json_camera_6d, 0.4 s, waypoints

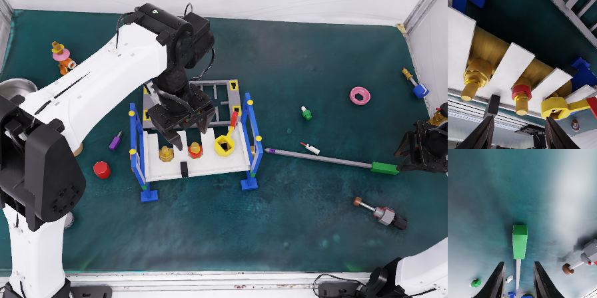R 402 27 752, -28 39 88, -16 88 -44, 32. L -68 -25 664, 14 60 79, 78 -56 29, 52. Camera 724, 5 -44 -90
{"right": {"position": [0.402, 0.027, 0.752], "rotation": [0.948, 0.262, 0.183, -0.158, 0.883, -0.442], "gripper": 0.032}, "left": {"position": [-0.068, -0.025, 0.664], "rotation": [-0.609, -0.575, 0.546, 0.780, -0.556, 0.286], "gripper": 0.052}}

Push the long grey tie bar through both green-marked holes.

{"right": {"position": [0.387, 0.047, 0.793], "rotation": [0.945, 0.268, 0.185, -0.162, 0.880, -0.446], "gripper": 0.032}, "left": {"position": [-0.068, -0.025, 0.664], "rotation": [-0.609, -0.575, 0.546, 0.781, -0.555, 0.285], "gripper": 0.053}}
